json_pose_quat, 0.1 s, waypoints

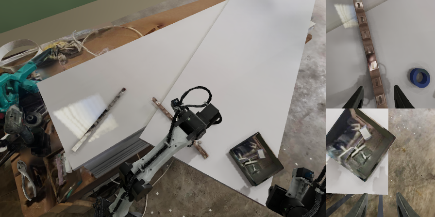R 307 -258 325, 53 -2 -85, -5 -100 -1, 42. L 432 123 266, 42 35 -84, 77 -63 12, 44. Camera 97 52 970, 46 21 -86, 42 -91 0
{"right": {"position": [0.307, -0.258, 0.325], "rotation": [0.002, 0.961, -0.027, 0.276], "gripper": 0.042}, "left": {"position": [0.432, 0.123, 0.266], "rotation": [0.066, -0.859, -0.425, -0.278], "gripper": 0.044}}

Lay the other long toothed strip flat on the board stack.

{"right": {"position": [0.308, -0.258, 0.326], "rotation": [0.000, 0.962, -0.021, 0.273]}, "left": {"position": [0.438, 0.140, 0.228], "rotation": [0.116, -0.859, -0.429, -0.252]}}
